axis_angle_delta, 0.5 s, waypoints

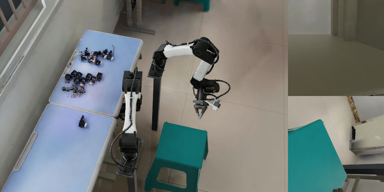R -301 -84 26, -10 89 -44, 38 44 81, 0. L 228 14 40, 95 23 -22, -24 97 -2, 52. Camera -240 968 1605, 15 -57 -81, -97 -25 0

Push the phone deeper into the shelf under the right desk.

right position: 0.0 0.0 0.0
left position: 0.1 0.6 -0.7; rotation: 0.97 0.23 0.02 2.0; gripper: 4.8
